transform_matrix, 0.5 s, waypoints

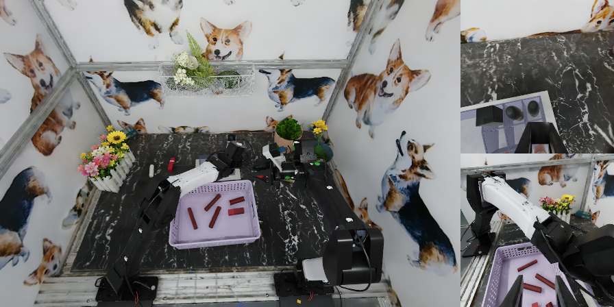R 286 -128 292, 8 98 -16, 99 -9 -5, 32. L 507 -70 107, 80 -14 -59, -15 -99 2, 16. Camera -129 -44 889, 64 -2 -77, -3 -100 0
right matrix: 0.066 0.995 0.079 0.286 0.153 -0.088 0.984 -0.128 0.986 -0.053 -0.158 0.292; gripper: 0.032
left matrix: 0.584 -0.150 0.798 0.507 -0.068 -0.988 -0.135 -0.070 0.809 0.025 -0.588 0.107; gripper: 0.016

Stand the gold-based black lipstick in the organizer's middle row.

right matrix: 0.066 0.995 0.077 0.285 0.152 -0.087 0.985 -0.128 0.986 -0.053 -0.157 0.292
left matrix: 0.608 -0.152 0.779 0.503 -0.090 -0.988 -0.122 -0.069 0.789 0.004 -0.615 0.076; gripper: 0.000
